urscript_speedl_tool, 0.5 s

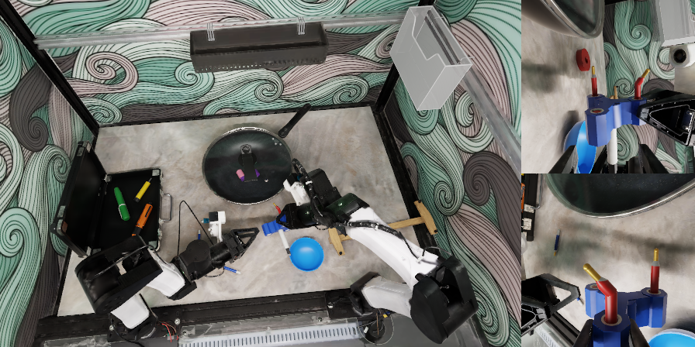R 44 828 345, -61 77 17, 78 55 30, 24. L -44 854 311, 82 15 56, 21 -98 -4, 47. Camera 968, -2 86 52, 100 3 0

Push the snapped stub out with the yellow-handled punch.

speedl(in_tool([0.000, 0.000, 0.001, 0.00, 0.00, 0.00]), a=5) # right
rq_move(255) # right
speedl(in_tool([0.090, -0.043, -0.058, 0.30, -0.07, 0.30]), a=5) # left
rq_move(127) # left
